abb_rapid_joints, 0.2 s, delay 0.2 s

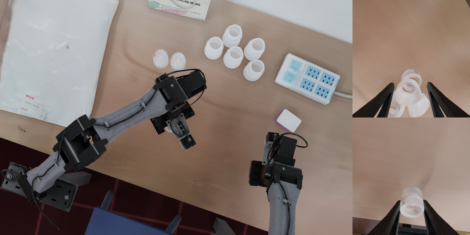R joints 4 90 53 -53 0 -8, 249 -286 34, -1 2 -100, 21 -98 -2, 44. L joints -39 133 112 -74 18 93, 302 5 33, -26 -16 -95, -74 66 9, 68. Camera 208 -39 1412, 8 3 -100, 33 -94 0
T_ROB_R: MoveAbsJ [3.9,90.2,53.3,-53.2,-0.1,-8.1], vmax, fine, tool0;
T_ROB_R: g_MoveTo 43.9;
T_ROB_L: MoveAbsJ [-39.1,133.0,111.6,-73.7,17.7,92.7], vmax, fine, tool0;
T_ROB_L: g_MoveTo 67.6;

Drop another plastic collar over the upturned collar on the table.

T_ROB_R: MoveAbsJ [3.9,90.8,53.3,-53.2,-0.1,-8.1], vmax, fine, tool0;
T_ROB_R: g_MoveTo 33.3;
T_ROB_L: MoveAbsJ [-39.0,132.0,111.1,-72.5,16.5,93.0], vmax, fine, tool0;
T_ROB_L: g_MoveTo 68.3;
